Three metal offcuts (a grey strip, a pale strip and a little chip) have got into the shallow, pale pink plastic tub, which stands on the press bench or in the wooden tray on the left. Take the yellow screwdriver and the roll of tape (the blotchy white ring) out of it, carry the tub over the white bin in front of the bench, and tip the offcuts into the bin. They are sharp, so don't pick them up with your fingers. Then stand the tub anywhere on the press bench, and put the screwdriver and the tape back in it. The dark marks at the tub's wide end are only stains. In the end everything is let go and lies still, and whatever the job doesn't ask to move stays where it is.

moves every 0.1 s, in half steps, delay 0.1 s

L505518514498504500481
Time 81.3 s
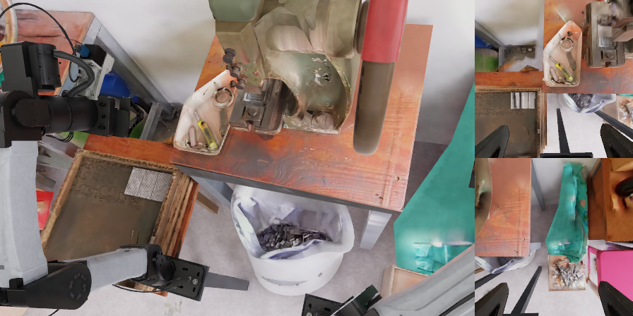C565 R563641295514588545596499472093 L405639336513588546596500473092

L510534525498508500481
L517554541498514500491
L525564546498518500500
L529564542496520498500
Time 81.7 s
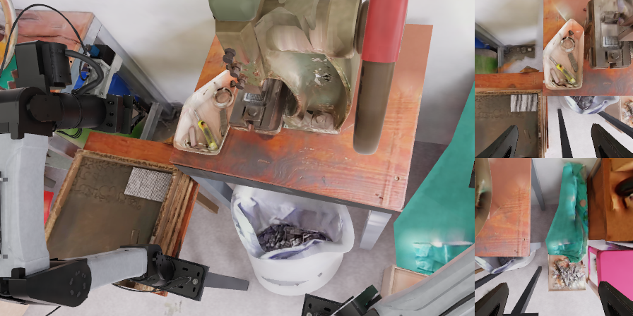C565 R563641295514588545596499472093 L405647342513589545595501470074

L531564540498520496500
L533564540500522496500
L535566538498522496500
L537570538498524496500
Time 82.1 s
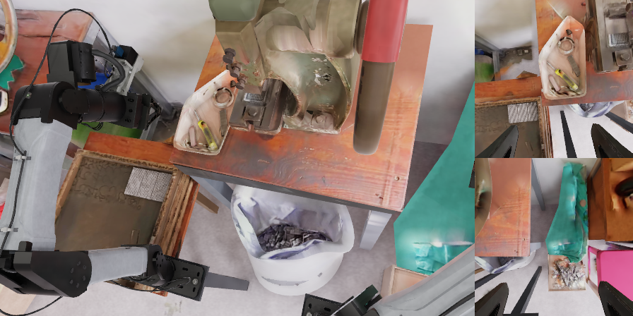C565 R563641295514588545596499472093 L408659349516589542593501462074

L537570538500524496500
L536568536500524494500
L536570536500524494500
L536572536502524494500
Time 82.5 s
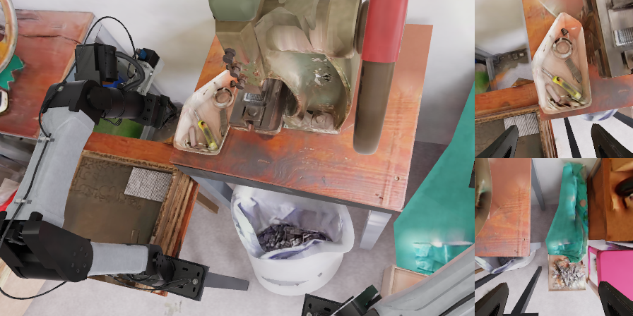C565 R563641295514588545596499472093 L411671356520589540589501454074

L534568532502524494500
L534566530502524494500
L534564532502524494500
L534556528502522496500
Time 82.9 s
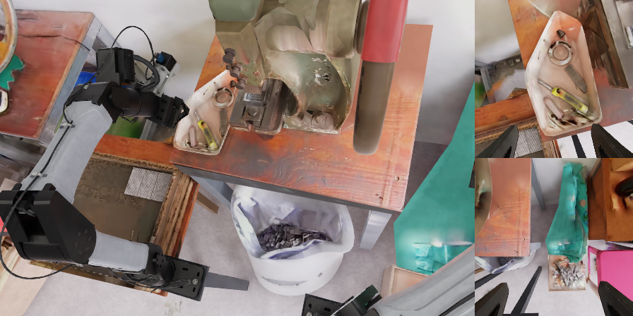C565 R563641295514588545596499472093 L414683362524589540584501446074

L532546524502520496500
L534542530504518494500
L536544536506518494500
L536542530502516494500
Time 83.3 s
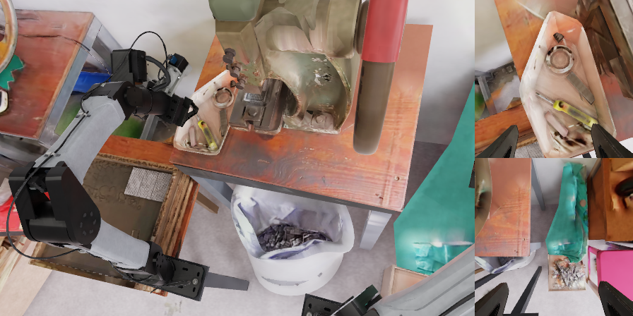C565 R563641295514588545596499472093 L417691368527588540580502441074

L535540518500512494500
L533532516500510494500
L531526512500508494500
L527524510500506494500
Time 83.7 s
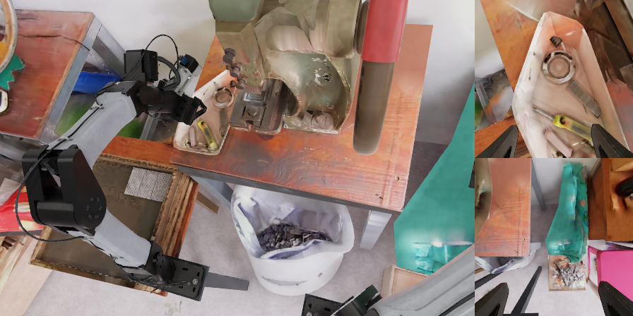C565 R563641295514588545596499472093 L420697370528588538578501438074

L525518508500504494500
L524516506500504494500
L522518507498504496500
L522518507498504496500
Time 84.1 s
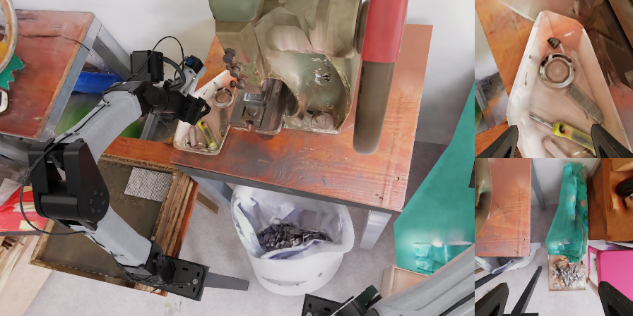C565 R563641295514588545596499472093 L421700371529588537578501437074

L523518509
L519508511
L517502509
L514498507
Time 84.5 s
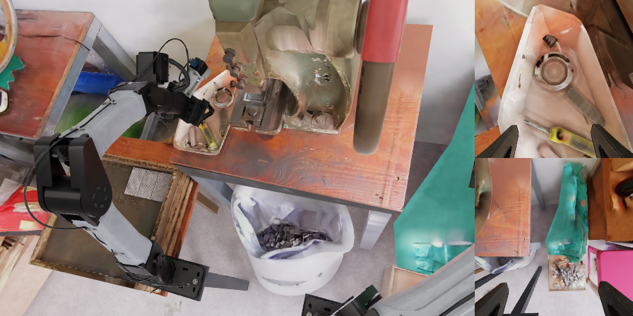C565 R563641295514588545596499472093 L422702372529589536577501436074

L513498507
L514498507
L514498507
L513498507
L513498507
L514498507
L514498507
L513498507
L513498507
L513498507
L513498507
L513498507
L512498505
L510496503
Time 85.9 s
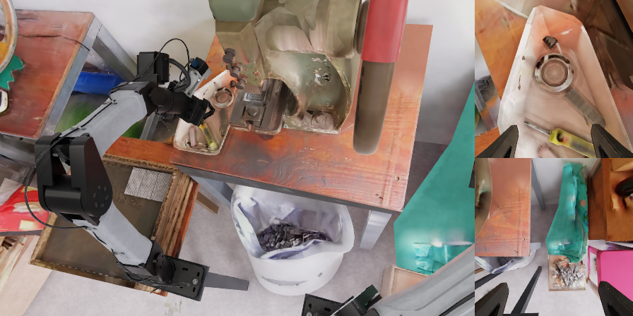C565 R563641295514588545596499472093 L423703372529588536577501436074

L508494503
L506496504
L504496504
L504496504
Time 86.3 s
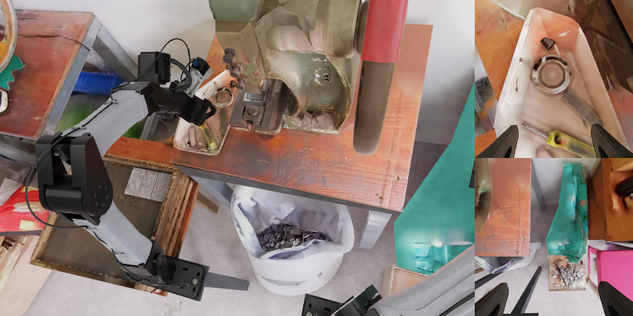C565 R563641295514588545596499472093 L424703372530588536577500436074

L502496504
L502496504
L502496504
L502494504
L510500525506500496500
L517504545508502495500
L526522552506502496500
L532534554
L529532544
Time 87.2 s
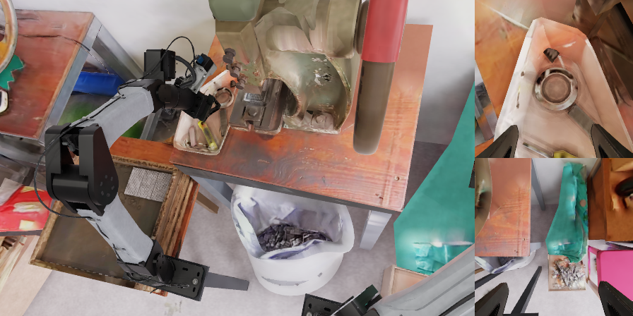C565 R563641295514588545596499472093 L427708379532587538576500435074

L524526534
L518512531
L514506529506498500500
L512506527
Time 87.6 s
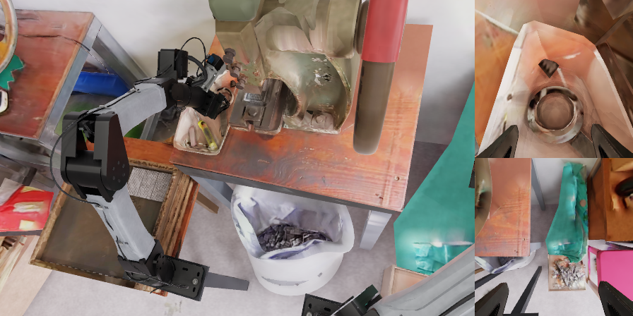C565 R563641295514588545596499472093 L431714382533587537576499435074

L510508525
L505502522
L501494518
L499488518504498502460
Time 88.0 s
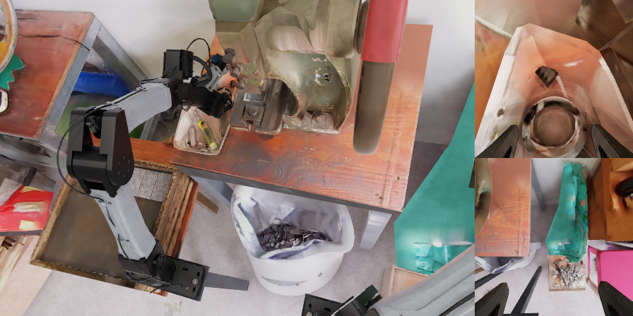C565 R563641295514588545596499472093 L432716383533587537576498435074

L499486518506498502460
L499492512504498502460
L496496506502498504460
L496496506502498504460
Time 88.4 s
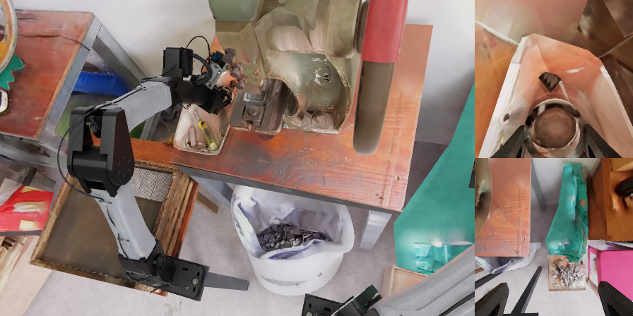C565 R563641295514588545596499472093 L432715385534586538576499435056

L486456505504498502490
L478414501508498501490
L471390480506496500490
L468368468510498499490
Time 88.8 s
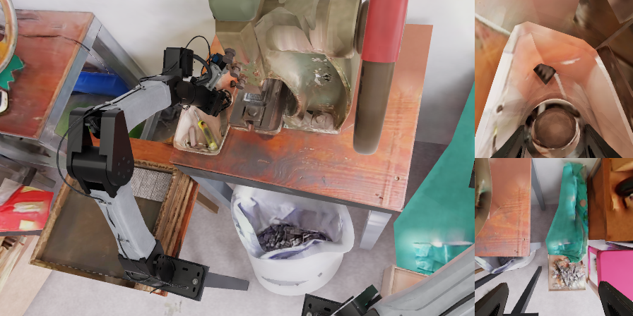C565 R563641295514588545596499472093 L432712381533588534576497435056

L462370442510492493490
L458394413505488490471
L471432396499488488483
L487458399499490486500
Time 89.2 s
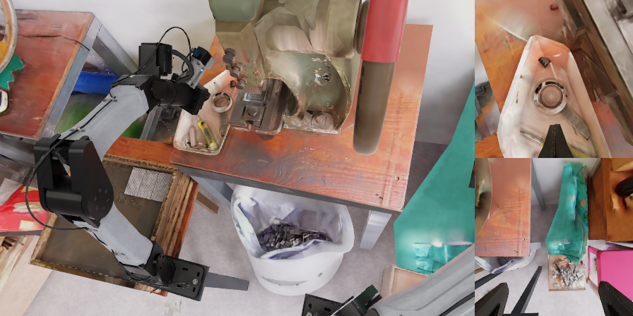C565 R563641295514588545596499472093 L427693370534585540578497438000

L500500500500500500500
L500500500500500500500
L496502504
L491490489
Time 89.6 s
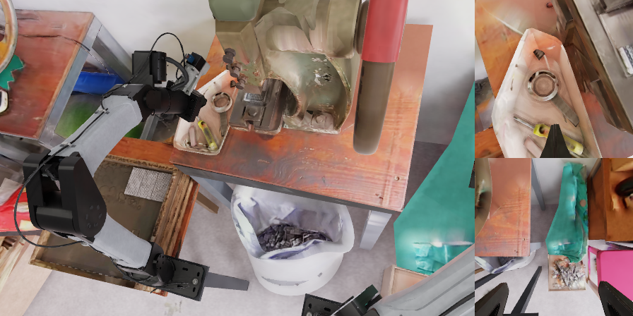C565 R563641295514588545596499472093 L428693368535585539579495439000

L493490488
L495492490
L498498496
L500500500500500500500
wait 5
L486510507506502498540
L477520514512504495540
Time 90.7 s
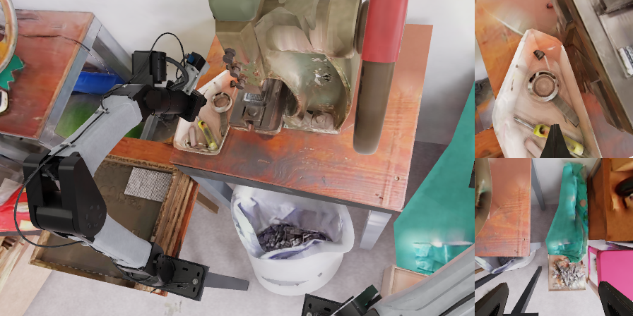C565 R563641295514588545596499472093 L428692369536584541579496439017

L476526506510504495540
L475540492504506498540
L481540491504506498535
L485540491504506498515
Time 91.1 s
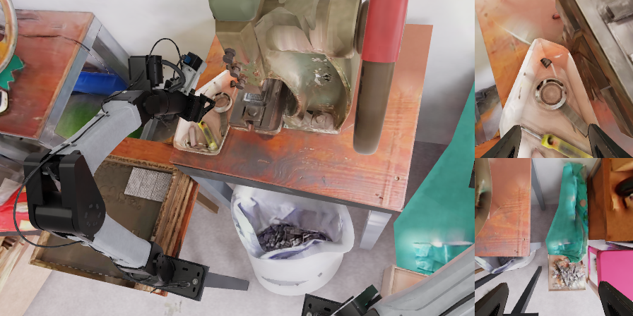C565 R563641295514588545596499472093 L426695372539579547578499438080

L485532489
L487530489
L489526493500504500500
L490530495
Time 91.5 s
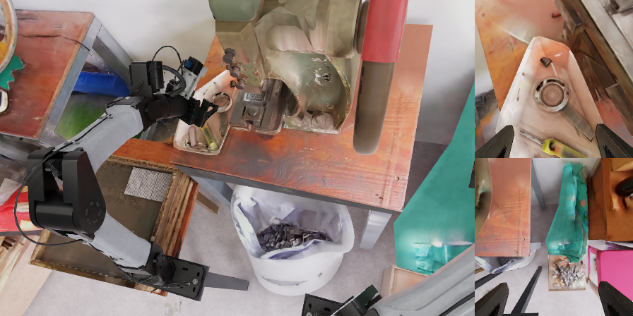C565 R563641295514588545596499472093 L426698372540578548577500437083

L487534493
L488532495500502500500
L487526493
L487520489
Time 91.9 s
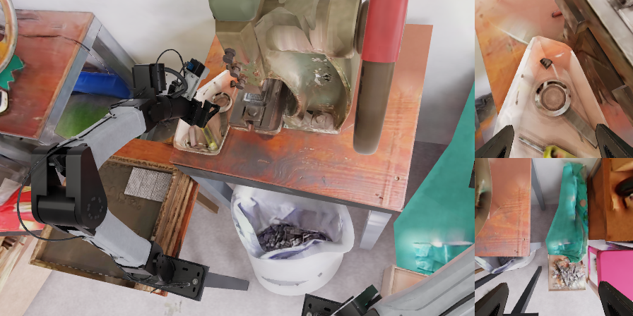C565 R563641295514588545596499472093 L426700373541577549577500436083

L487516489
L487514491
L487514491
L487514491
L487514491
L487514491
L489512491
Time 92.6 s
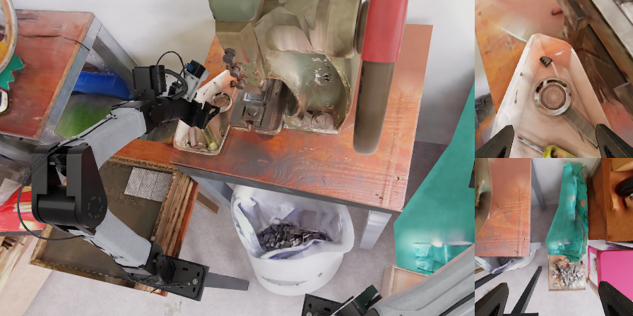C565 R563641295514588545596499472093 L425702372541578548577500436083

L494506494
L498502498
hold
hold
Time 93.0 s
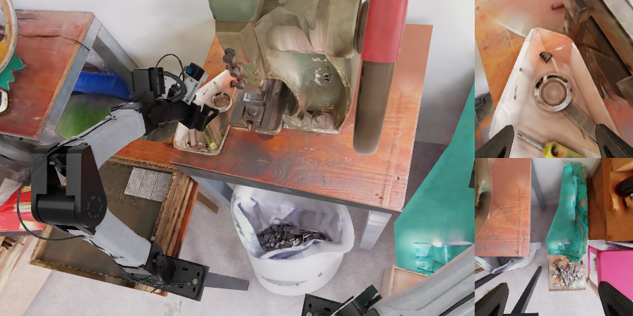C565 R563641295514588545596499472093 L425702372541578548576500436083

L511510521502500500500
L525518542506500500500
L533534550
L538532554
L537522546
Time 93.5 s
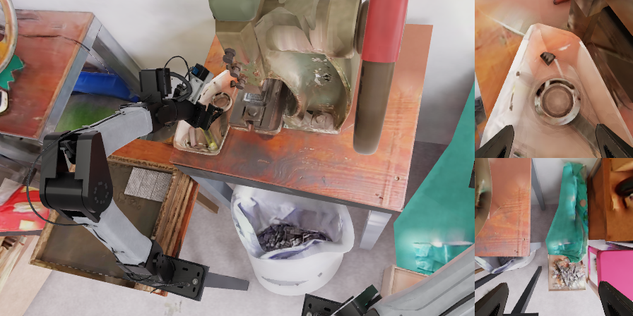C565 R563641295514588545596499472093 L427710377542577548576500435083

L529514538
L522506537504494502500
L520504537504494502500
L518496531506496502500
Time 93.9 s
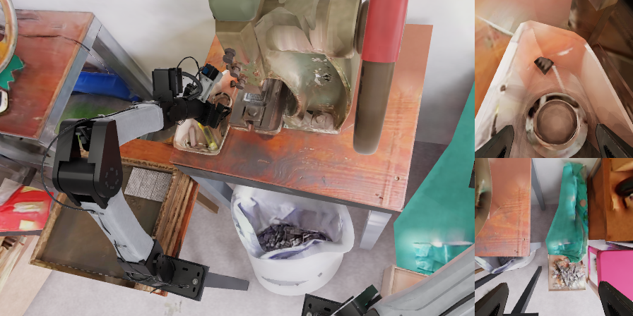C565 R563641295514588545596499472093 L430716380541578547576499435083

L514490523506496500500
L511484521506496500460
L509484517504496500460
L509486517504496502460
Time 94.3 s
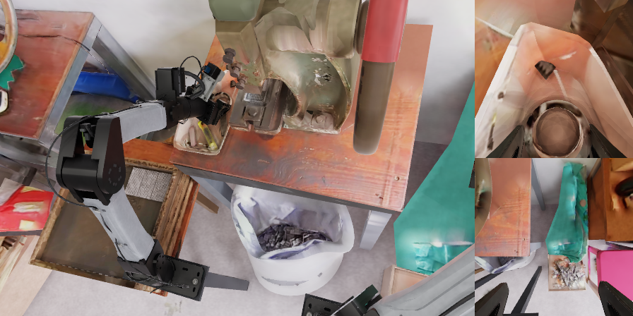C565 R563641295514588545596499472093 L431716381541577548576500435056

L509486517504496502460
L509486517504496502460
L509486517504498502460
L501446516508496501490
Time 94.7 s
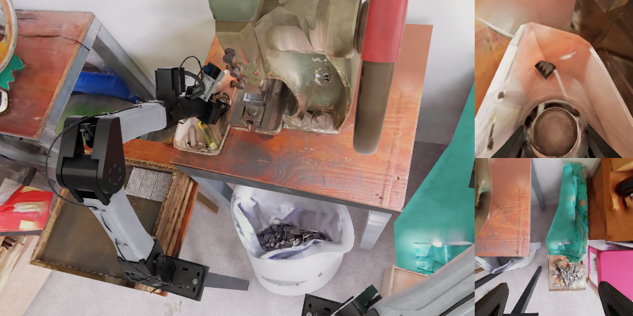C565 R563641295514588545596499472093 L431716381541577548576499435056

L495406516510496499490
L488372503512496499490
L488342501518496499490
L489356485518492497490
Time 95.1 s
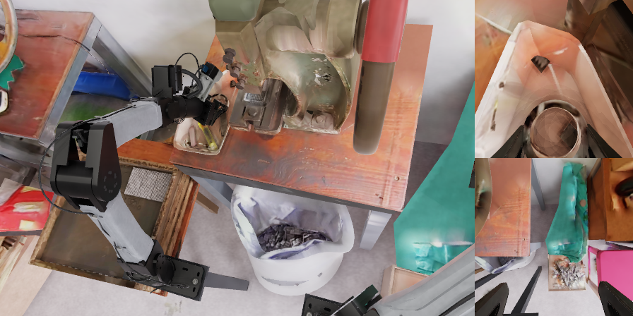C565 R563641295514588545596499472093 L430707376541579545576497435056

L490388465516490497490
L488426441506486498490
L488462443498486498490
L496468440500484498490
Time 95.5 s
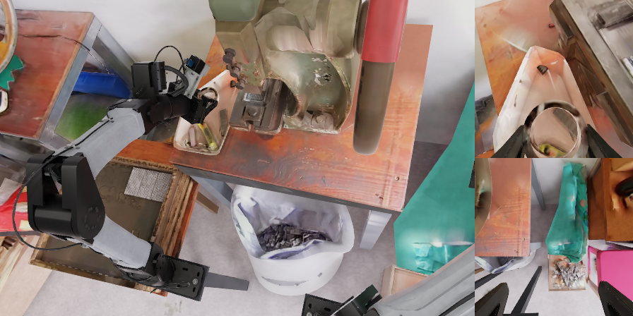C565 R563641295514588545596499472093 L428694369541576550578499438056

L502464434504482496490
L505458422508480495490
L517460423510480493490
L521470424508478493490
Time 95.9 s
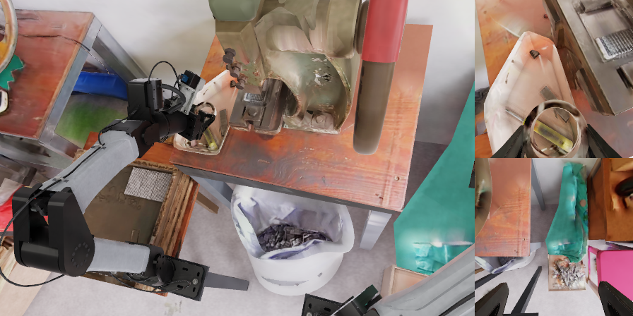C565 R563641295514588545596499472093 L429691357539574554582498443056

L523480424505478492490
L513484451504480494490
L519488457504482494490
L529496452504484496490
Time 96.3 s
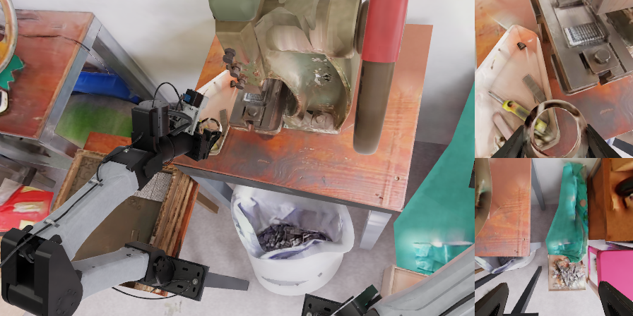C565 R563641295514588545596499472093 L433690346539573557585496447056

L540500435504484494490
L523494460504484494490
L526502472502482498490
L538514475498484502490
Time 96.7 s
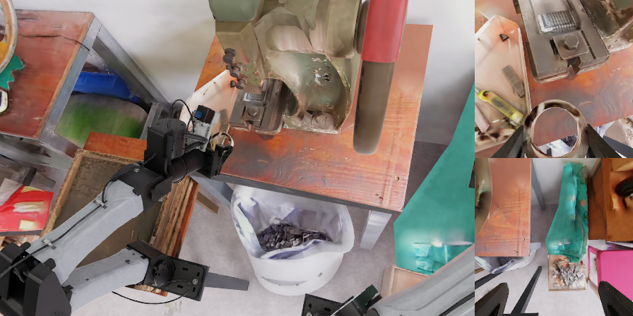C565 R563641295514588545596499472093 L440692337539572557586494449056

L552526464494486504490
L534524476494484504490
L541510487498484502490
L556498496502484502490
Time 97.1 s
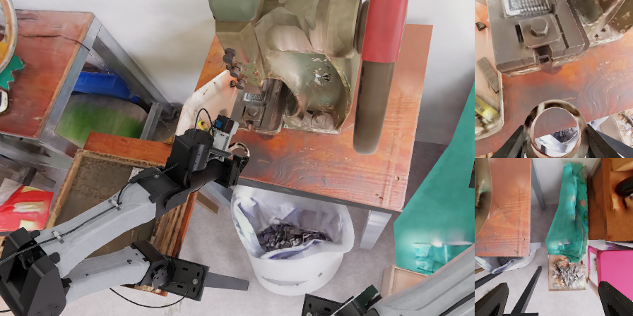C565 R563641295514588545596499472093 L449697330537576553586494449056

L576490499506486502490
L563472512510486497490
L561476516512484497490
L567490514510484499490
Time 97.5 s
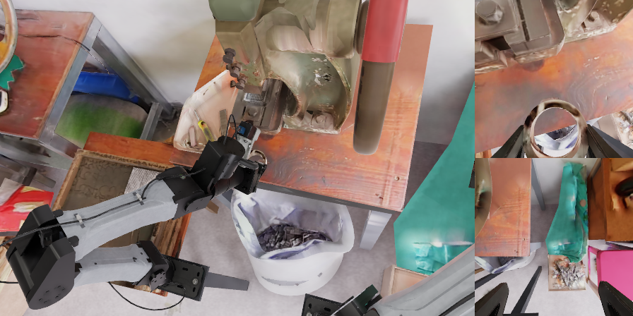C565 R563641295514588545596499472093 L459700328534579552586496450056

L581502509508486501490
L579510511508484501490
L573512515510484499490
L561510516512484499490
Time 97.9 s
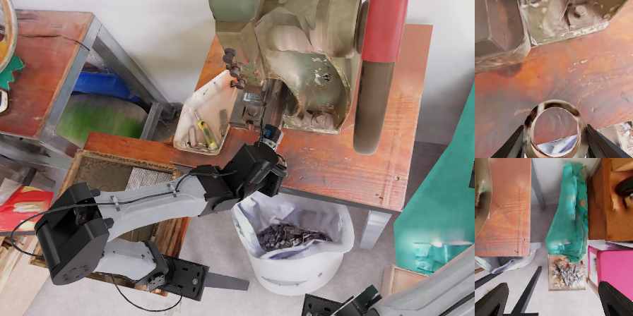C565 R563641295514588545596499472093 L471707326529581551587500451056

L545510519512486497490
L533508520512488495490
L525506520512490495490
L523504517510492497490
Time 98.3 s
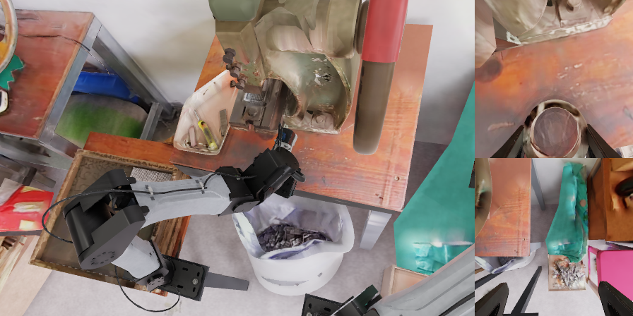C565 R563641295514588545596499472093 L475714328527580553589501454056

L521498513510494497490
L521494513510494497490
L521492513510494495490
L517494513510494495490
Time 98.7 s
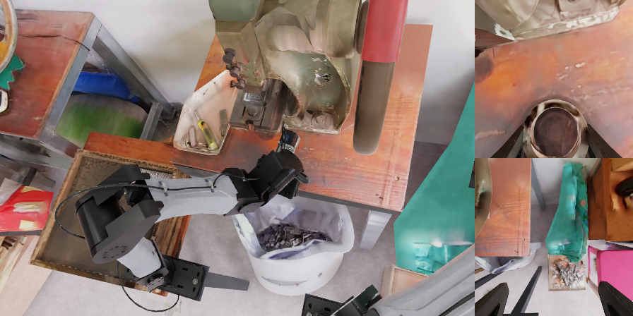C565 R563641295514588545596499472093 L476717328526580554589502454056

L515498511508494495490
L511502507506496498490
L508502505506496500490
L504502502504496502528
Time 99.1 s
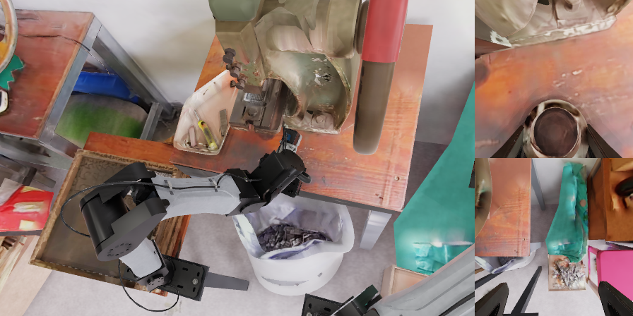C565 R563641295514588545596499472093 L478717329528578556589500455056

L502502500502496502528
L502502500502496502522
hold
hold
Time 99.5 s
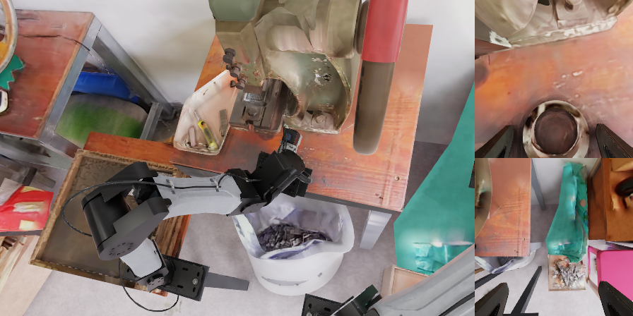C565 R563641295514588545596499472093 L478717330528578556589500455083

hold
hold
hold
hold
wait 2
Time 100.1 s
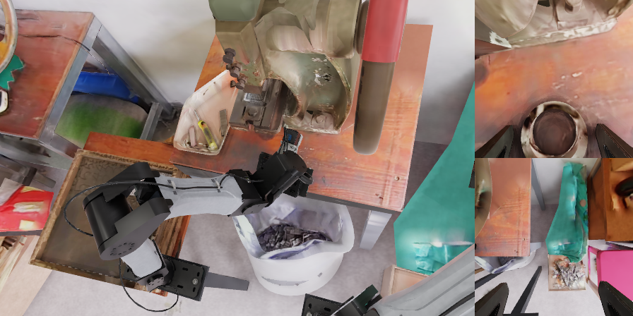C565 R563641295514588545596499472093 L478717330527577557590501456083

hold
hold
hold
L508456501504500496500
L518414503505500490500
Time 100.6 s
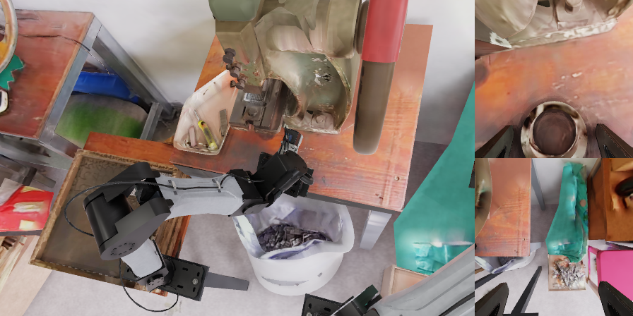C565 R563641295514588545596499472093 L478717329526578557590502457083

L510380501505500486500
L508350505507496480500
L484372503501490478500
L460412501495484478500
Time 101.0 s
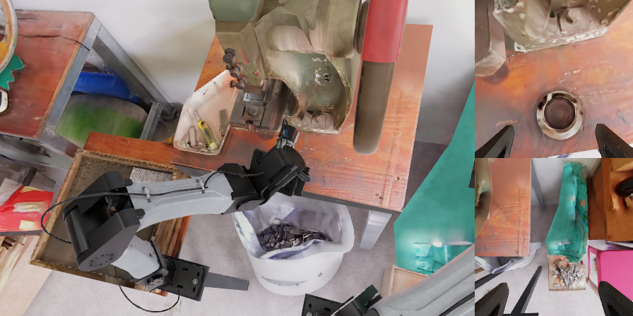C565 R563641295514588545596499472093 L475704327524580555590503457083

L450448497489482483500
L432470501483476483460
L418482497479474483460
L430486499481476483477
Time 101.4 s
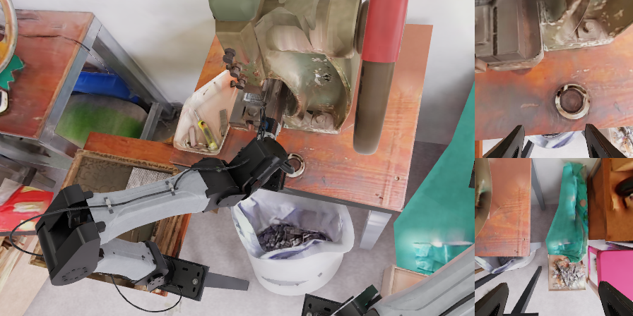C565 R563641295514588545596499472093 L464699327520584551594498467044

L434484502481476483495
L428488505479472483500
L436490504483476483500
L438484508483476483500
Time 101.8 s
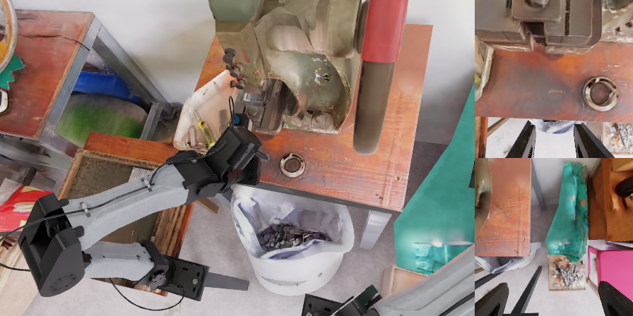C565 R563641295514588545596499472093 L452698328515588545598493482039

L433482512479474483500
L441480516483476485500
L450468525487476483500
L452456535487474481500
